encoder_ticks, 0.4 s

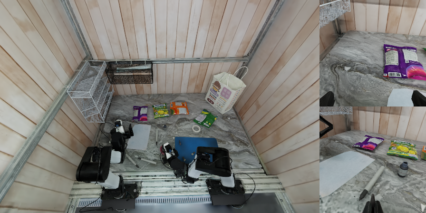R joints 74 116 29 76 48 5, 229 37 89, 90 42 -14, 43 -90 5, 7. L joints -1 89 14 62 -5 -4, 375 315 119, 97 7 -23, 8 -100 5, 94. Camera -117 61 905, 64 -1 -76, -3 -100 -2
2892,3368,2382,2909,2596,2110,7,2039,3056,2212,2751,1992,2007,94

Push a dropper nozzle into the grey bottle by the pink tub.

2890,3439,2382,3007,2594,2109,0,2039,3056,2212,2751,1992,2007,94
